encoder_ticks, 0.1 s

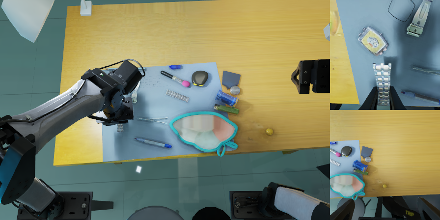R joints -13 76 98 -84 -6 -13, 276 -350 296, 46 3 -89, 3 -100 -1, 92. L joints -36 100 69 -58 1 -44, 249 128 52, 0 -1 -100, 12 -99 1, 18. Camera 2 0 839, 33 -1 -94, 0 -100 1
1903,2918,3160,1092,1974,1904,92,1633,3186,2832,1387,2057,1549,18

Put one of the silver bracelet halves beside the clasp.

1903,2918,3160,1092,1974,1904,92,1642,3260,2938,1343,2056,1631,13
